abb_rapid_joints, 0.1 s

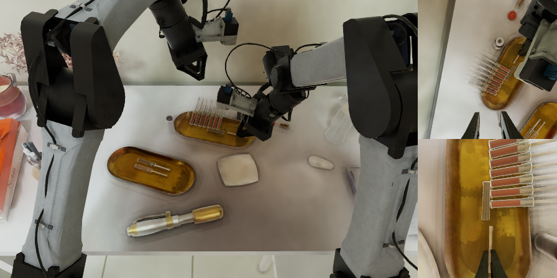R joints 10 116 71 -31 -27 -60, 383 -84 17, 13 48 -87, 96 -28 -1, 5. L joints -20 134 137 -82 16 55, 446 21 155, 7 -32 -94, -97 -24 1, 25. Camera -81 -2 573, 62 0 -78, 0 -100 0
T_ROB_R: MoveAbsJ [10.1,115.8,70.6,-31.1,-26.8,-60.2], vmax, fine, tool0;
T_ROB_R: g_MoveTo 4.9;
T_ROB_L: MoveAbsJ [-19.5,134.5,137.2,-82.1,16.2,54.9], vmax, fine, tool0;
T_ROB_L: g_MoveTo 25.3;

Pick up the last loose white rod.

T_ROB_R: g_MoveTo 0.0;
T_ROB_L: g_MoveTo 26.3;
